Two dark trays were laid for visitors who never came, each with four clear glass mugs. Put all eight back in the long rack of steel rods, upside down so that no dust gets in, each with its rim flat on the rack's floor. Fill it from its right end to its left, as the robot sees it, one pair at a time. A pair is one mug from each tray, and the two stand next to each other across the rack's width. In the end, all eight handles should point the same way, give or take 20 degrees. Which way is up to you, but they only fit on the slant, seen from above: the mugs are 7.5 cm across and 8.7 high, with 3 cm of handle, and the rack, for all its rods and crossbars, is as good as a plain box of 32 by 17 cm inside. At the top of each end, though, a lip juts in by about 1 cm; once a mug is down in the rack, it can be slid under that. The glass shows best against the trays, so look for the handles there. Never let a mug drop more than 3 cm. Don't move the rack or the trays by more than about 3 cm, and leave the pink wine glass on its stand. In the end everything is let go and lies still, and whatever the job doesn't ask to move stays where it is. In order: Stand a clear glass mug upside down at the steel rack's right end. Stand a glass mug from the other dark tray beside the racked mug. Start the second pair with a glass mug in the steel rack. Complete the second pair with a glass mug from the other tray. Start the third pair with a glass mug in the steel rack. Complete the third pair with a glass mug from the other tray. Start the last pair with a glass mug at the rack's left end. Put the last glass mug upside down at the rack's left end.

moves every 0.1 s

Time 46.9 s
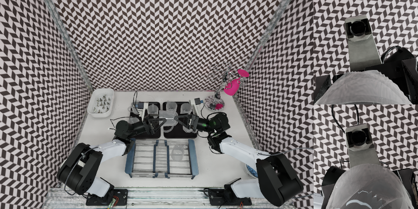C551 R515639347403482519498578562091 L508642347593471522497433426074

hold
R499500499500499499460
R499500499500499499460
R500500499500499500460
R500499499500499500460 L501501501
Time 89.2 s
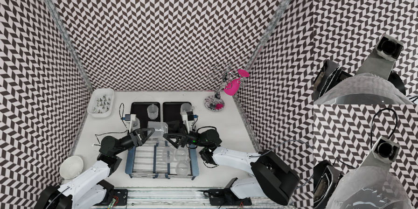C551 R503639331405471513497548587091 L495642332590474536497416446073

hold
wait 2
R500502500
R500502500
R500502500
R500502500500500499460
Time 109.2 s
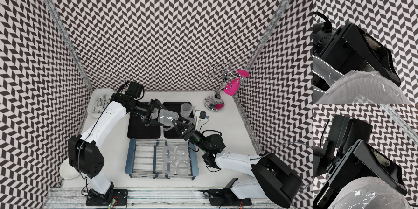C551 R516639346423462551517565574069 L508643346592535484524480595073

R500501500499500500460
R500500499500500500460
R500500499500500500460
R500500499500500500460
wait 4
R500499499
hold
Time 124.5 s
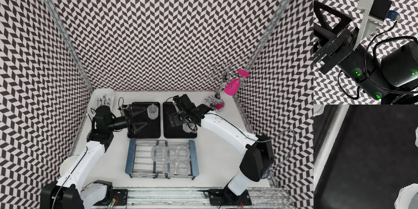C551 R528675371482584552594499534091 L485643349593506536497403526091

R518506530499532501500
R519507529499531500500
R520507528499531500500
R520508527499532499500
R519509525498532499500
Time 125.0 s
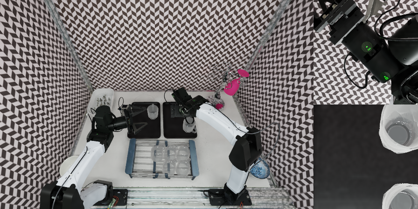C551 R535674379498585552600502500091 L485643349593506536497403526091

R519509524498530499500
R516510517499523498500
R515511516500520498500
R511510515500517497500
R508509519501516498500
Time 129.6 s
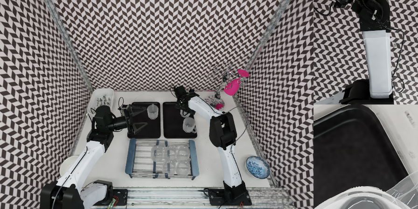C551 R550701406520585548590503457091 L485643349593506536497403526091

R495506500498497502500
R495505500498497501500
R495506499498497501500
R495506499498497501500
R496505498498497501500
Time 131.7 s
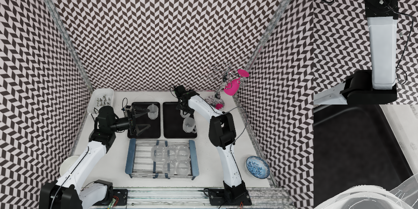C551 R549700405518588544592501460073 L489643346595506531498403526091

R500452498 L500500502
R497449498504498504490
R496449497506497507490 L501500501
R493443496508496509490
R490434497512495512490
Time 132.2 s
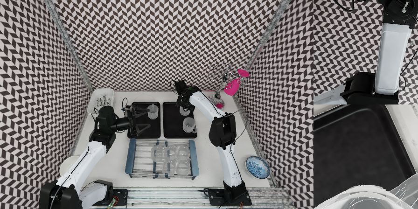C551 R547692404512589543593505463073 L489643346595507532498403526091

R490427498515494514490 L501499500
R489427498517494515490
R489434498517494515490
R489445498516494515490 L501499500
R489453496516494515490
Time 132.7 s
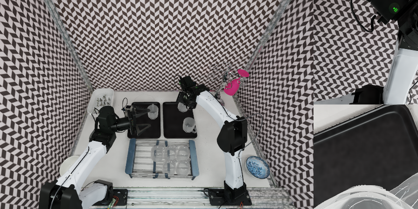C551 R543679400496586551593522470073 L490643346595506532498403526091

R489454496517494515490
R488452497518494516490 L501500500
R484445493521492520490
R481441488523490524490 L501500500
R479438482524488527490 L501500501
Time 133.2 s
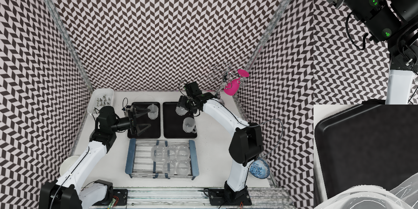C551 R539677391478580555590538480073 L490643346595506532498403526091

R477434483526487529490 L501500500
R475433485527487530490 L502500500
R474433484527486530490
R474433483527486530490
R474431482527487531490 L501499500
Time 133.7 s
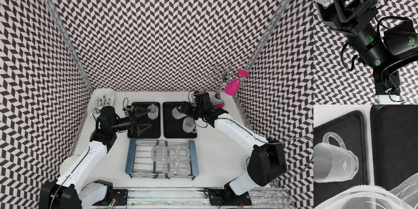C551 R533670380451562561578562499073 L490643347595506532498403526091

R475430480527487532490 L501499500
R476428479527487532490 L502499500
R476428477527486532490
R477427475527486532490 L502500500
R481431483524489525490
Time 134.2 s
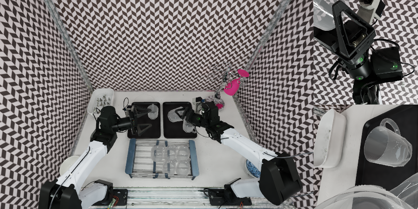C551 R527664370430537561557580517073 L491643346595506532498403526091

R483430481525489526490
R482429476526489527490
R482432467526487529490 L501501501
R481430463527486531490 L501501500
R486430473525489526490 L501500500
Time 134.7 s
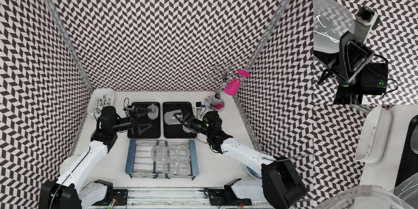C551 R522660362419513557535588531073 L491643347595506532498403526091

R488428472526489527490 L501500500
R488427468527489528490
R487436464525488528490 L501500500
R487444463523488527490 L501500500
R491452472519490522490 L502500501500499499500
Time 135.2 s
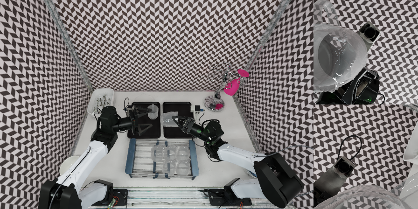C551 R516652353413487547511588545073 L492643347595506532498403526091

R495456478516493518490 L502499502
R499456484515496514490 L507499503500498500500
R501460487513497512490 L511501504500498500500
R502465489511498510490 L518500503
R502470490510499508490 L520499504
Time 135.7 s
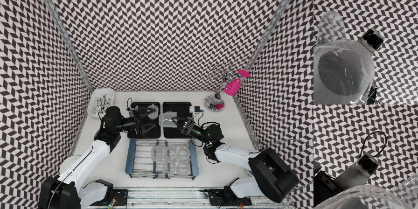C551 R514648351413478543502587550073 L497643347595506532498403526091

R502471490509499507490 L514498504
R502472491509499507490 L512497504501497499500
R502471491509499507490 L512498503
R502471491509499507490 L513498502
R501472490509498507490 L513499500
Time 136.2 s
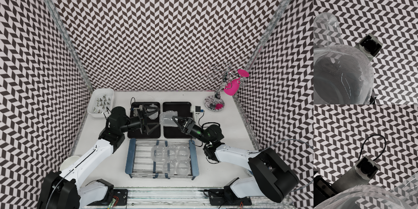C551 R515647352414476546503586550074 L501642348593505536496403524091

R500474488509496506490 L515500497499502500500
R498476487509495505490 L516502494498504500500
R496479485508494504490 L518505493498505500500
R494480484507493503490 L519507491497506500500
R493481483507493503490 L518508489497507500500
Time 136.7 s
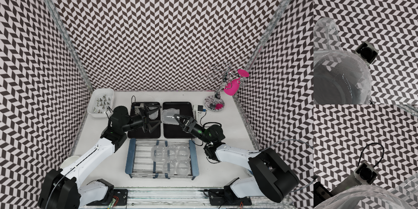C551 R518646354417474549504586551074 L503641350592504540495403522091

R491481481507492503490 L517507487496508500500
R490481480507491503490 L516508485496509501500
R490481479507490503490 L515507485496509501500
R489482479507490502490 L515508484496510501500
R489482479507490502490 L515508484496510501500
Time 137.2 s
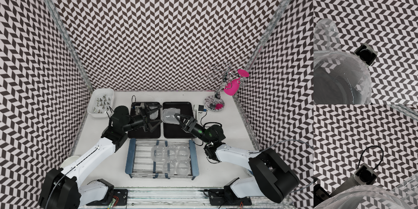C551 R518645355418473550504586552074 L503640351591504541495402521091

R489483479507490502490 L515509484496510501500
R489483479507490502490 L514509484496510501500
R489483479507490502490 L514509484496510501500
R489483479507489502490 L514509484496510501500
R489483479507490502490 L514509484496510501500
R489483479507490502490 L514510484496510501500
R489483479507490502490 L514509484496510501500
R489483479507490502490 L514509484496510501500
R489483479507490502490 L514509484496510501500
R500500500500500500490 L500500500500500500500
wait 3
L498501497500502500500
L496501496500503500500
L491502495499506500500
L487504494499510499500
L487512498497513499500
R502499502 L491520501495516499500
R502499502 L500525504493515500500
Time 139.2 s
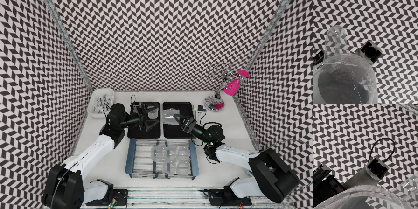C551 R517645353417473548503585552074 L500644353595504531496403526091

R502499502 L505523505493513500500
R502499502 L512510502496508499500
R502499502 L515501501499504499500
R502499502 L513496499
R502499502 L513496499
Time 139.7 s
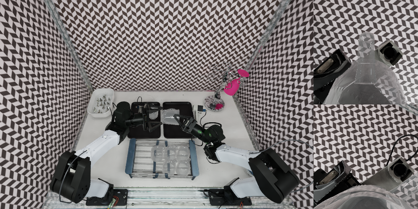C551 R517645353417473548503585552074 L505649353597506522498405532091

R502499502 L510499501
R501500501 L509501502
R501499501 L509501502
L507500502
L507500501500500500500
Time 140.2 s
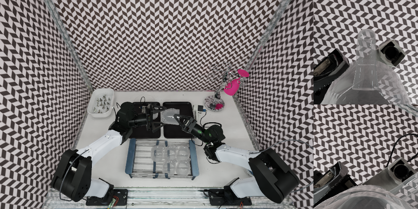C551 R517645354417473549503585552074 L509649353597506522498405532091

L507500501
L506501501
L504501501
hold
L500500502
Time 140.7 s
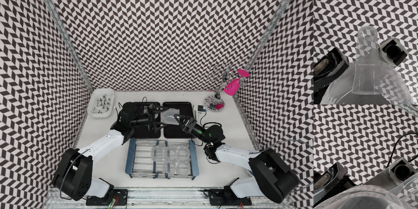C551 R517645354417473549503585552074 L511649352598506521499405532091

L499500502
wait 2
L500500501500500500460
L499500501500500500460
L499501501500500500460
L499501501500500500460
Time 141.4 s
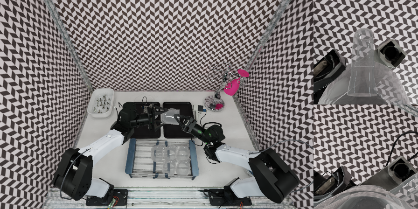C551 R517645354417473549503586552074 L511648353597506522498405531071

L500501500500500500460
L500501500500500500460
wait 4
R500500500
hold
R499501499500499500519 L500500499
R499501499500499500519
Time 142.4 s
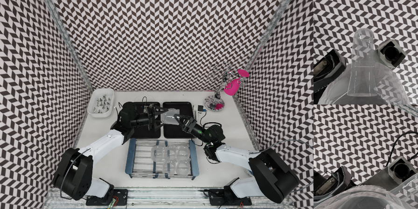C551 R518644353417472549503585553082 L511649353597506522499405532071

R503502497500498499517 L497501498500501500490
R505509497497497497500 L493500497500502500490
R517511495496496496500 L486505495499503502490
R529515495496497495500 L479510494498503505490
R528523501494498489500 L478513490503504510490
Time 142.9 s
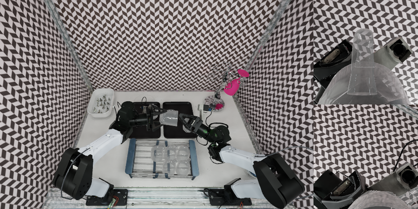C551 R525641353418470548503583556091 L508651353598508520501406533071

R520530506493498485500 L480513484508506514490
R500543513492497477500 L488506474514511517490
R487552520491497471500 L492498469518515518490
R480551523492497468500 L493494468520516518490
R479555524492497466500 L493498466519517519490
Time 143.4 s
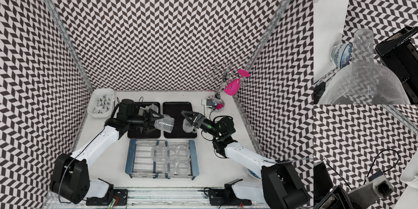C551 R527642358414484549521576561091 L503657349595529514526406521071

R479563523490498464500 L492505464517516521490
R478568520489497463500 L492508463516516522490
R479568518489498463500 L491507465517516521490
R482568518489499462500 L490505468518516521490
R483566516490499462500 L491502470519516520490
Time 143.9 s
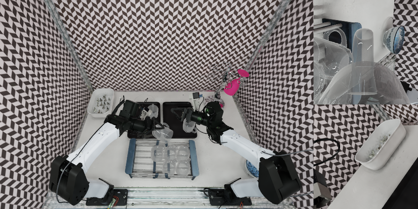C551 R519650368414513549546563563091 L501662339584554505554416500071

R485565515490499462500 L491500471520516520490
R487565513490499462500 L491500472519515519490
R488565512491499462500 L490501473519515519490
R490564511491499462500 L490501475518514519490
R491562510491499462500 L489501476518514520490
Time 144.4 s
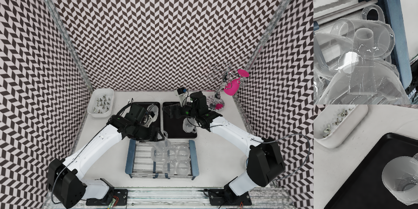C551 R511659378425541551565540564091 L500667331568573503571435473071

R492561509491499462500 L489500477518513520490
R493560508491498462500 L488500478518513519490
R492560506492498463500 L488500479518512519490
R491559506492497464500 L487501480518512519490
R492556502491497468500 L487502481517511520490
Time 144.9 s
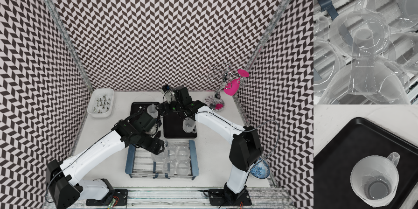C551 R503666387442561554575514565091 L499670322548587508577462450071

R494552501491497472500 L486503482517511520490
R500547494490498478500 L486503483516510519490
R504543490490498483500 L487502485514508516490
R506540487489498487500 L487501488512506514490
R505537487489498489500 L487500493509504510490
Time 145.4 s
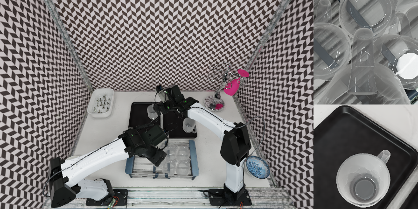C551 R501669389450567555576503565091 L499673315533593516574486434071

R504536487489498491500 L487500494507503508490
R503536488489498491500 L488501494505502507490
R503537487489498491500 L490502491504503507490
R503533488490498492500 L490503490504504507490
R503524489492498494500 L489504491503503507490
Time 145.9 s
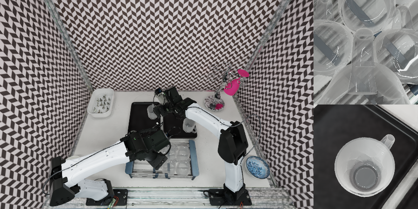C551 R501676388454573550575502566091 L499673313529594520571493430071

R503512492495499496500 L489504493502502506490
R502505495497499498500 L490503494502501505490
R501502497 L490503496501500505490
L490503496501500504490
L489503497501499504490
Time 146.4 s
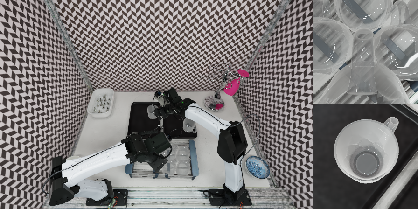C551 R502679386456576547575502566091 L499673312527594521570495429071

R499498501 L489503497501499504490
R499498501 L490502497500499504490
L490501498500500504490
L491501498500500503490
L493500498
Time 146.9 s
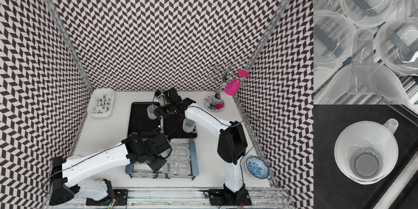C551 R502679386456576547575502566091 L497674311524595521571497429071

L496499499
L498498499
L499498500
hold
hold
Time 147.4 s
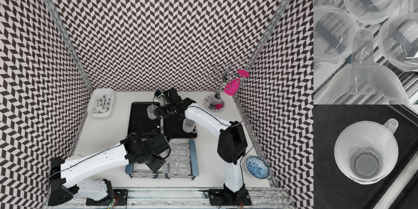C551 R502679386456576547575502566091 L496674311524595521571498429071

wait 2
R497503504501500501500 L502502502
R493505507502500502500 L503504503501500499490
R488516514502501502500 L503509506
R483526518502501502500 L503513508
R482531519 L504516508502500497490
